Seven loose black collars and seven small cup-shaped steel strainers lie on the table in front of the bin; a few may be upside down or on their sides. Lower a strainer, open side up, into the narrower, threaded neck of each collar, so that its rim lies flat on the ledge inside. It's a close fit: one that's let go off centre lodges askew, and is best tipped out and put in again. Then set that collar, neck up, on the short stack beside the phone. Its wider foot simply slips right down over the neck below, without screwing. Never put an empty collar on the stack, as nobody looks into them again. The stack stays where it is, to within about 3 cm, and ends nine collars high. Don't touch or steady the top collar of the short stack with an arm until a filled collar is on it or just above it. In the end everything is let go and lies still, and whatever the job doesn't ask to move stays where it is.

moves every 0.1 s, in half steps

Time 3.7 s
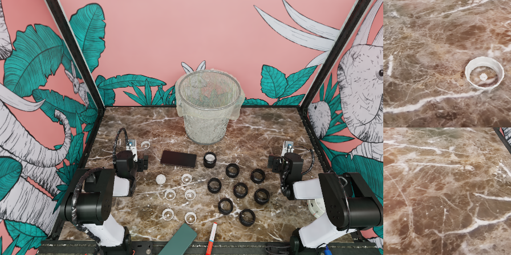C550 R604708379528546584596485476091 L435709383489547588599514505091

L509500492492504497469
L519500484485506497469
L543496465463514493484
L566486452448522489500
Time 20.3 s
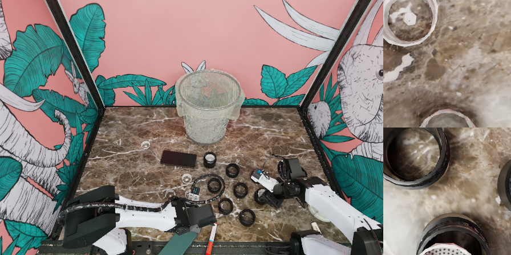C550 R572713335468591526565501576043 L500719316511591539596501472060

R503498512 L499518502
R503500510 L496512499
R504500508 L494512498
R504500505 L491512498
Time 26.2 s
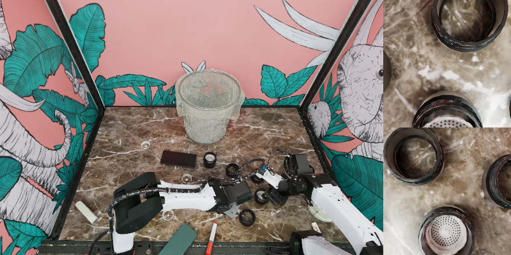C550 R574705336468590528566500575056 L536712327524591534581500442043

hold
hold
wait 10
L501496498501500498514
L500496500500500500514
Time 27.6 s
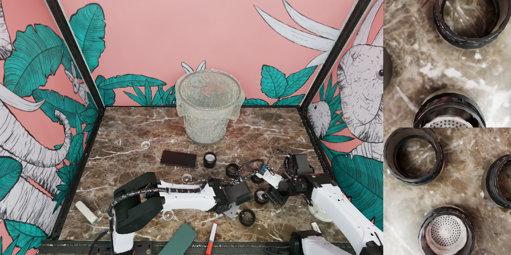C550 R574705336468590528566500575056 L535712327524591534581501442049

L502496501501500498513
L503496500
L503496500
L503496500
L501478498
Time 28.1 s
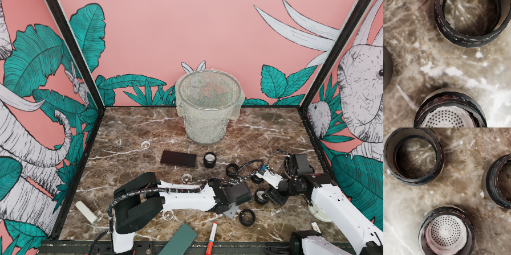C550 R574705336468590528566500575056 L535712326523591534581501442055

L499462494
L467456518501494498507
L435456544500488500507
L400474575500482500500
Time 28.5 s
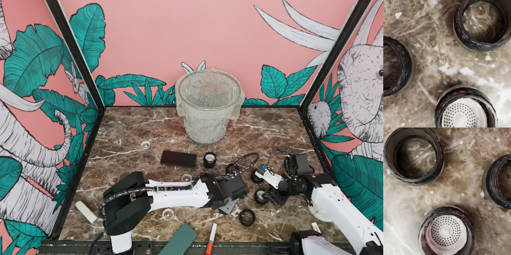C550 R574705336468590528566500575056 L532706329525590535583499444061

L373496591498478503500
R481502499500498500506 L369512593496480505500
R463502500500496500506 L379514592498482503500
R414506501500494500500 L387510596500486500500
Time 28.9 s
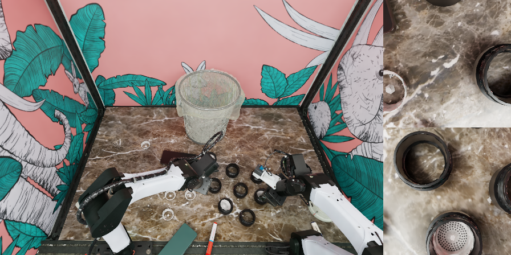C550 R570705335467590527563500578061 L505706347515591538592501461061

R379510505501496498500 L392506596501486498500
R352510512503498500500 L393504598502488497500
R345506522506506502500 L395504599502488497500
R339502530509510504500 L392504599502488497500
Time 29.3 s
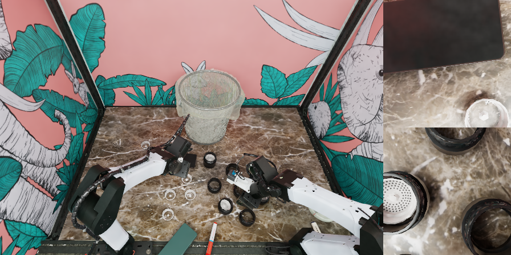C550 R546708332466592519553502585061 L484707364509591540597501475061

R335500532511510506500 L394506600502488497500
R330500531511508506500 L394508606502488497500
R330500528510506507500 L400508612502488497500
R342502525510504507500 L398506618504488495500
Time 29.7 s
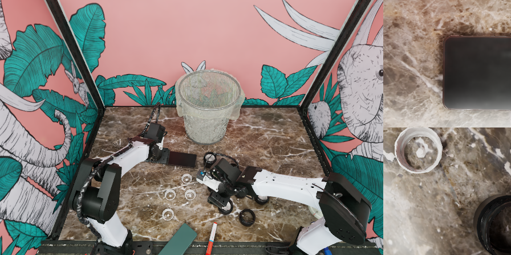C550 R518710334465592518550502587061 L462708379503592540599501488061

R357504519508504506500 L395504619505488496500
R403512518506504505500 L405506609505490496500
R441522516508506503500 L416510600502492497500
R478518513506506502500 L453522574
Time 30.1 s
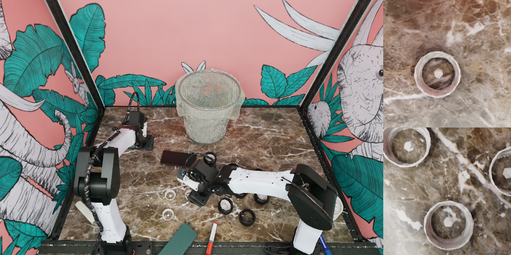C550 R502713336463591519550502587061 L444708395500591542600501499061

R488510509506506502500 L481532553500502497500
R490500507506504502500 L503532527
R491498506506504502500 L509520522
R491498506506502502500 L509508524504504498500
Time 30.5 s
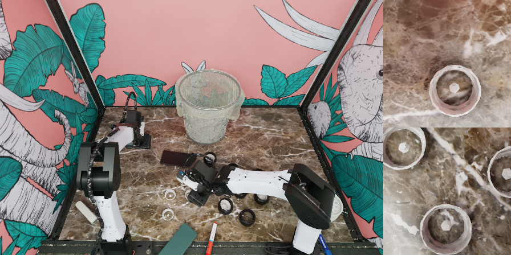C550 R502713337464591520551502586061 L442712396499592540600501499061

R492498504506502502500 L509506524505502496500
R492500504 L509506524505502496500
R496500502 L509506522
L509506519
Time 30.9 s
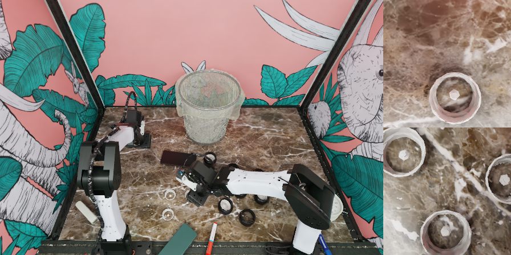C550 R501713337463590522551500586061 L442712398500591541600501499061

L506504512
L504500508
L503498502
R501504498
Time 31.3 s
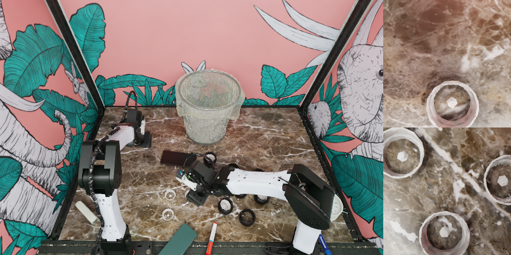C550 R501713337463590523552500586061 L442712400501591542600500499061

hold
hold
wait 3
R498508499 L504508505
R496518499 L507514510
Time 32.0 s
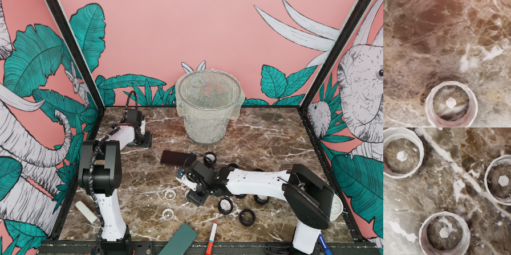C550 R501713337463590523551500586061 L442712400501591542600500499061

R493526502 L507524515
R492532504 L504528518
R491534506 L501528518
R491534506 L500524520
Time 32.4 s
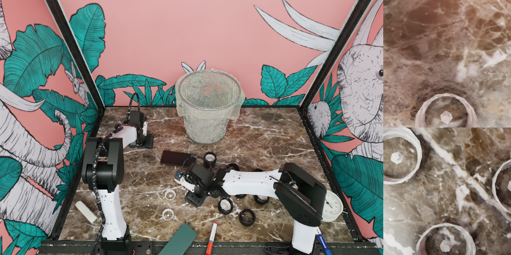C550 R499718338463590522551500586061 L444717401501591541600500498061

R492530507 L499520519
R494526505 L500518517
R495516504 L499510514
R499510502 L500504510
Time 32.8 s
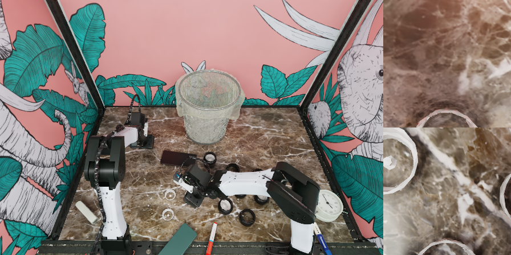C550 R498722339463590522551500586061 L444721403501591541600500498061

R502504501 L500498507
R503504500 L498498506
R504504498 L499498504
R504504498
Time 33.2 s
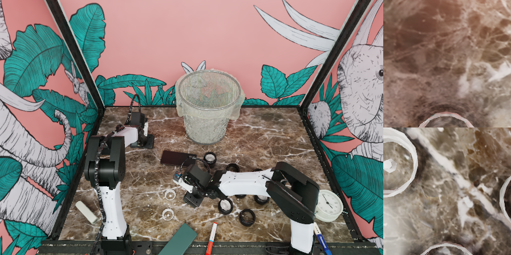C550 R497722339463590523551500586061 L444721404501591542600500498061

R506504499498500499460 L498500503500500500460
R506504499498500499460 L499500502500500500460
R506504499498500499460 L500502500500500500460
R506504499498500499460 L500502497500500500460
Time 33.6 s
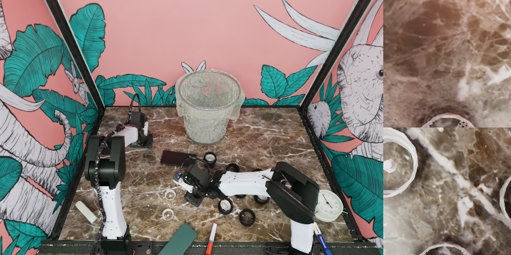C550 R497722339463590523551500586043 L444720404501591542600500498042

R504504498498500499460 L498502499500500500460
R505504496 L500502497498500499460
R505486496 L500484497
R505468496 L498468496
R530434503498512499490 L515434483499502502490
R553400509498524499490 L533404469
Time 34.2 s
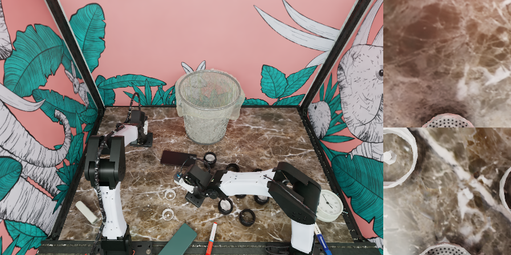C550 R500720338465591522553500585043 L445718404501591541600500497042

R597400524500550503490 L576410437500510500490
R637420539503574502490 L610420415503514500490
R672456543501590498490 L626450394502516501490
R681476544498596496490 L624480380496514502490
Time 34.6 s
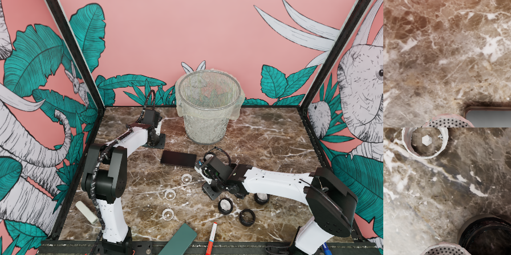C550 R520710343473591532578501563043 L465707393508590543599498486042

R678476545500598497490 L616490384495510504490
R676470548503598500490 L611486390498508503490
R677468544504598501490 L610480392500508503490
R678470542506598499490 L608480391500508503490
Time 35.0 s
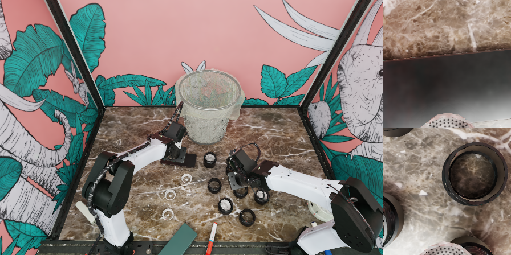C550 R545708350489591540597502523043 L485707377512591540597498475042

R665476535504590498490 L605482391500506503490
R653480531502582497490 L603484394499506504490
R606496521502558497490 L600484395501504506490
R567508517502536497490 L599480399501504506490
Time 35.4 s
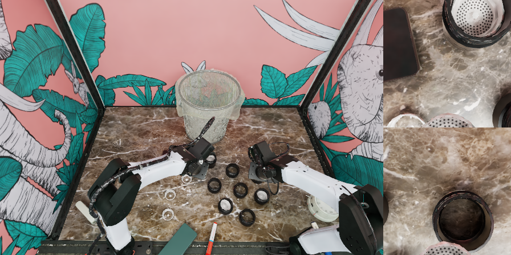C550 R570707356508591540597502477043 L510705357517591537593497463042

R530506510504516495490 L595478416502502504490
R513498510505508496490 L585488429502500504490
R509492512507506498490 L545512459501496508490
R510490510507506498490 L515526486500494510490
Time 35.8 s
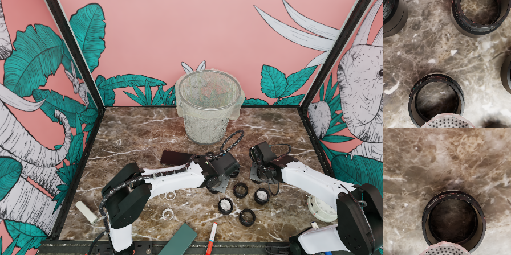C550 R571708356509592539597501475043 L527704345521591536590496458042

R510490510505504496490 L491520506503492510490
R510490510505504496490 L485506514504492508490
R508490509505504496490 L486494512506494505490
R504490508 L487492510505494504490
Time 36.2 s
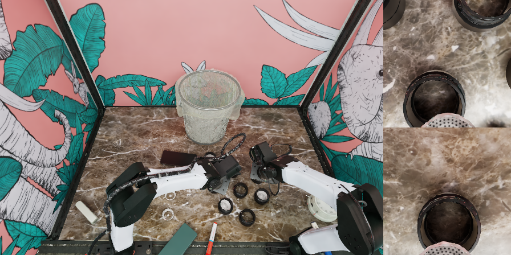C550 R572708356511591540596500473043 L527706344519592536591498459042

R501492506 L487494510505496504490
R499492504 L487494510505496504490
R498492503 L488494509505496504490
R496492505 L490494507
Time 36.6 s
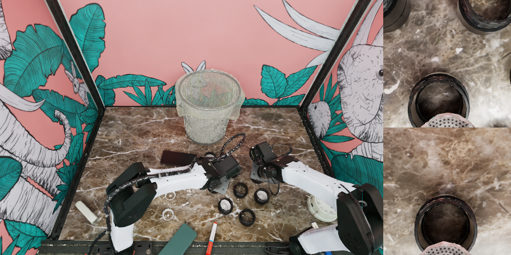C550 R573708356512591540596499472043 L526706345517591537592499460042

R496494505 L492496504
R496494505 L493496502
R496494505 L497496500
R496494505 L498496499
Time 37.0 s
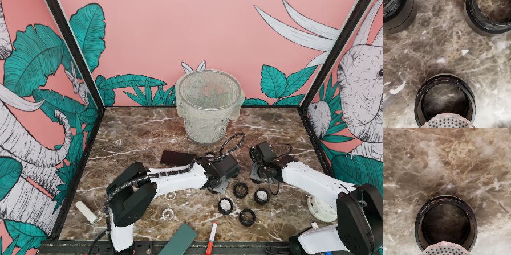C550 R573708356512591541596499472043 L525706346516591538592500461042

R498494503 L501496498
R497496500 L501496498
L503496500
L503496500
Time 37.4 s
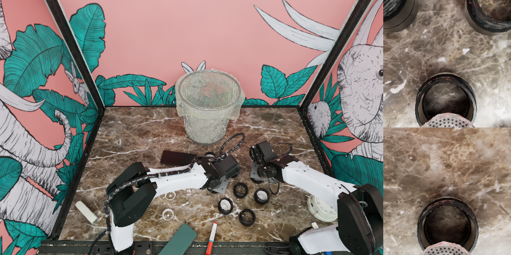C550 R573707357512590541596500472043 L525706346516591538592501461042

L503496500
L501496498
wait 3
R502508507 L501504506
R507516515 L500512513
R507526520 L501524518
R509536524 L503534522
R504540518 L507540518
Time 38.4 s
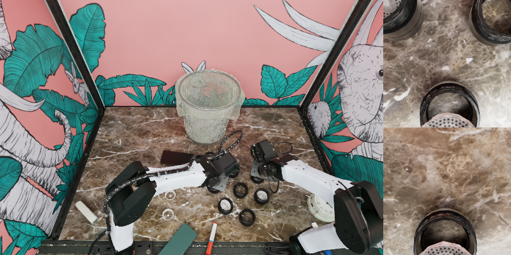C550 R574709360513590542595501470043 L525706349517590540593499463042

R502538511497496500490 L506550509498504503490
R498532503496494502490 L503550502496506505490
R498528496494494501490 L498546499495506506490
R500530490493496500490 L497542498495506506490
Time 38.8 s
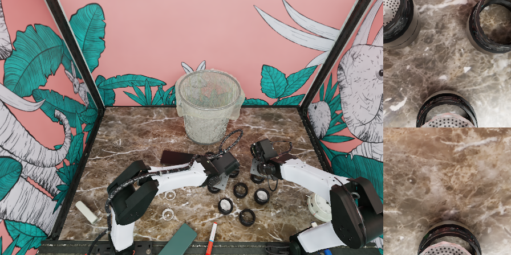C550 R574709363512589545596502471043 L526707350518589541593498463042

R502530487491496498490 L494542495495504506490
R501530486491496498490 L495542494492504507490
R502530484491496498490 L495542494492504507490
R503526485491496498490 L495538494494504505490
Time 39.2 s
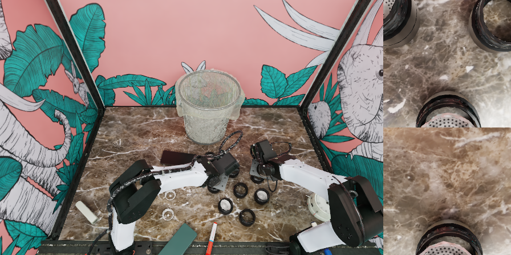C550 R574712362512590543596501472043 L526710350517590539592499462042

R503516490493498500490 L496524495496504505490
R500506497 L501508496
L504498501
L504498501
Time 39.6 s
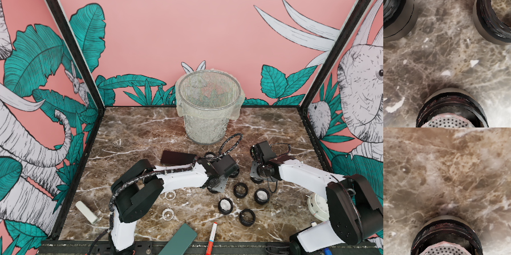C550 R574713361511591541596501472043 L525712349516591538592500461042

L503498500
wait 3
R502500501 L504498498
L507498498
L506498499
L504496501
L504494501
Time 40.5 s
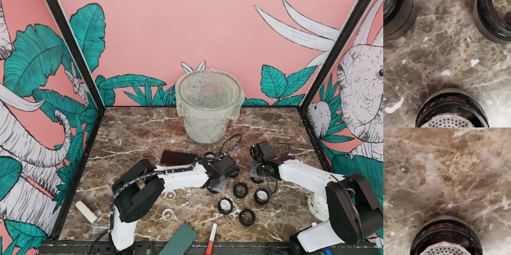C550 R574713361511591541596501472043 L525713349516591538592501461042

L504492501
L504494501
L501496498
hold
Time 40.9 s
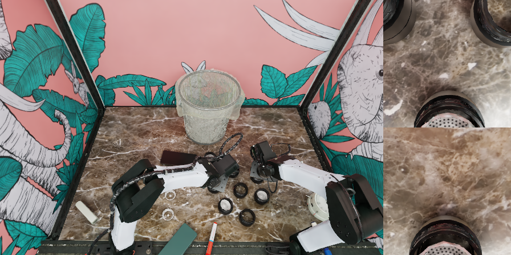C550 R574713361511591541596501472043 L526712350516591538592500461042

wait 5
R500498500502500501514
R502498501502500501514 L500500497
R500498500500500500513
hold
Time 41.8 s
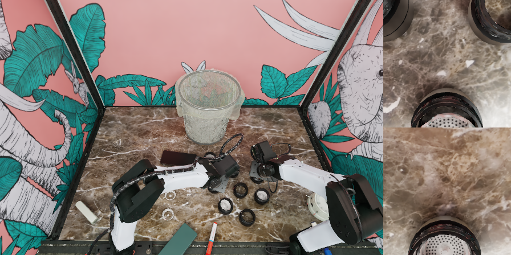C550 R574713361511591541596501472056 L526712349516591538592500461042

R498478496
R496458492
R494444491
R497438488
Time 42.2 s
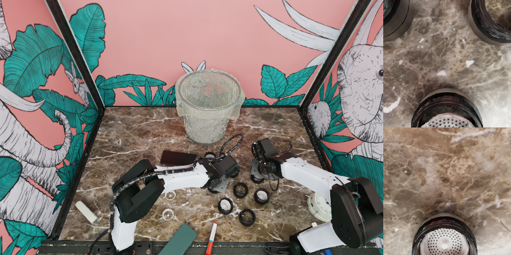C550 R574708361511591541596501472056 L526712349516591538592500461042

R498458486
R499480484
R501494488
R499496492
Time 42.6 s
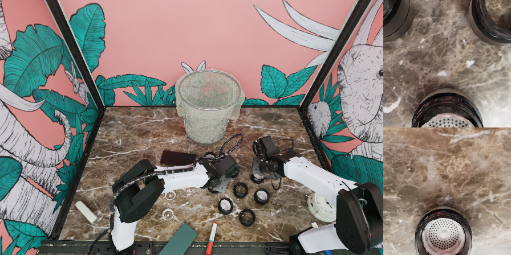C550 R575705360511591540596500473056 L526712349516591538592500461042

R498494496
R497494498
R498492499
R500492500
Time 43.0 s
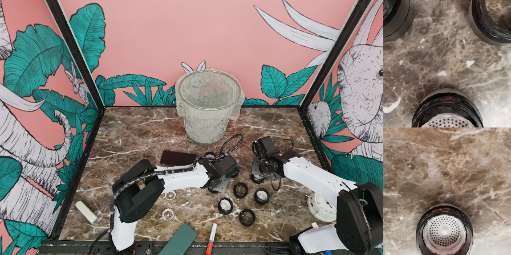C550 R574705359511591540596500472056 L526712349516591538592500461042

R502494501
hold
hold
hold
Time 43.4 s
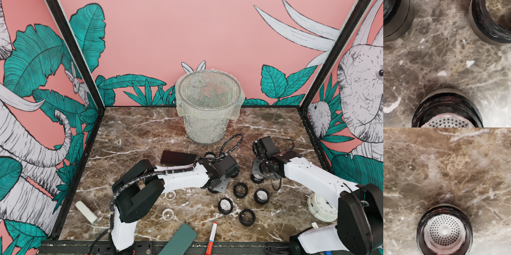C550 R574704359511591540596501472056 L526712349516591538592500461042

L498502499498500499515
L498502499498500499515
L500500500500500500514
hold
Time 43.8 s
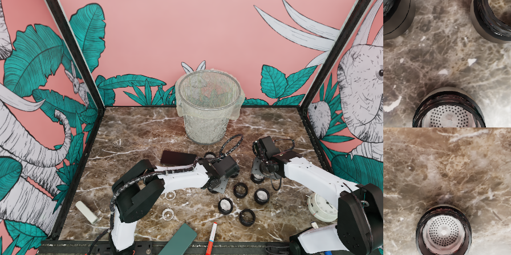C550 R574704359512591540596500472056 L525712349515591538592501461056

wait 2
L500480497
L499462494
R487500490497496500475 L457458481501504498506
R474500481494494501475 L419452472502510497506
